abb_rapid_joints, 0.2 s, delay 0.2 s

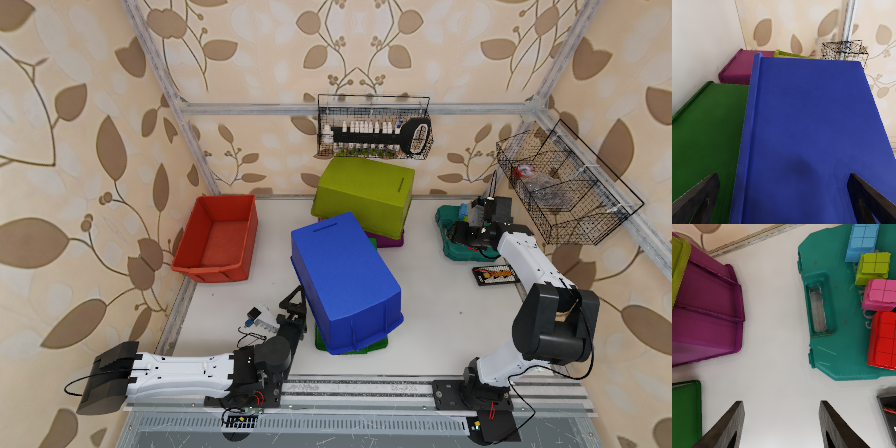R joints -9 91 71 -34 -14 8, 418 -325 163, 60 17 -78, -11 -95 -29, 53. L joints -79 38 4 28 -67 -91, 190 153 181, 98 -20 -5, 4 -8 100, 93. Camera -146 47 888, 65 2 -76, 1 -100 -1
T_ROB_R: MoveAbsJ [-8.6,91.0,71.1,-33.7,-14.1,8.3], vmax, fine, tool0;
T_ROB_R: g_MoveTo 53.2;
T_ROB_L: MoveAbsJ [-78.5,37.9,4.0,28.0,-67.3,-91.0], vmax, fine, tool0;
T_ROB_L: g_MoveTo 92.8;

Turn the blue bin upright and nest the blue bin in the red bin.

T_ROB_R: MoveAbsJ [-0.4,86.1,64.8,-40.4,-49.4,21.9], vmax, fine, tool0;
T_ROB_R: g_MoveTo 53.5;
T_ROB_L: g_MoveTo 94.2;
